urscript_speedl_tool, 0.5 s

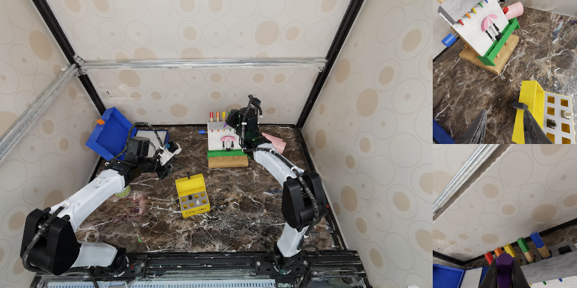R 78 582 658, -21 21 96, 77 64 3, 15. L -157 681 458, 70 57 43, 48 7 -87, 41. Camera 897, 0 77 64, 100 0 0

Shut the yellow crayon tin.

speedl(in_tool([0.076, 0.059, 0.048, -0.19, 0.28, -0.33]), a=5) # right
rq_move(255) # right
speedl(in_tool([-0.033, -0.007, 0.024, -0.39, -0.12, -0.19]), a=5) # left
rq_move(133) # left
